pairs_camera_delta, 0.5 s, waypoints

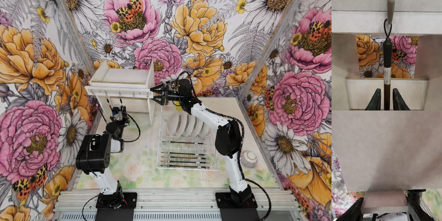R -74 -92 795, -99 -10 10, 1 66 75, 60. L -260 -16 869, 5 -87 49, 100 4 -3, 18. Camera 873, 0 -65 -76

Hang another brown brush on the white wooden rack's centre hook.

R: position x=+0 y=+1 z=+1 rotation rx=-0.4 ry=-0.1 rz=+0.1 grip=+27 | L: position x=+32 y=+53 z=-13 rotation rx=-8.0 ry=-0.5 rz=+8.9 grip=-1
